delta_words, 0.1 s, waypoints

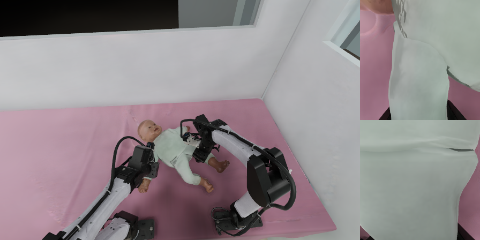R 91 716 372, -14 99 6, 51 2 86, 65. L -153 720 320, 12 84 53, 98 0 -21, 55. Camera 828, -1 76 64, 100 2 0

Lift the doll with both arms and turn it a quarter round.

R left 1 down 8 away 48 ccw 22 close 40 L right 28 down 4 near 30 tipnear 1 ccw 21 close 41
